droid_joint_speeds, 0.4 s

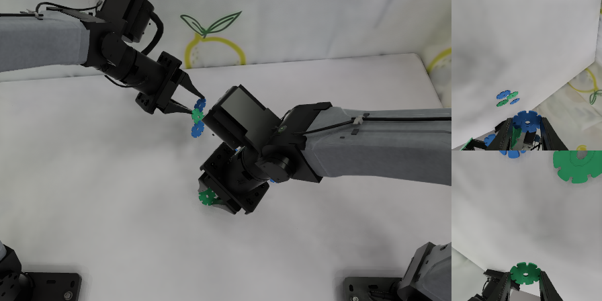R joints 55 92 49 -21 -17 94, 160 4 58, 0 51 -86, -57 -71 -41, 31. L joints -25 109 70 -29 39 -77, 330 40 85, 0 -70 -71, 70 -51 50, 31. Camera -68 -29 640, 47 1 -88, 1 -100 -1

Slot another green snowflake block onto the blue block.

[-0.27, 0.15, -0.01, 0.42, -0.33, 0.03, 0.78, 0.00, 0.00, 0.00, 0.00, 0.00, 0.00, 0.78]
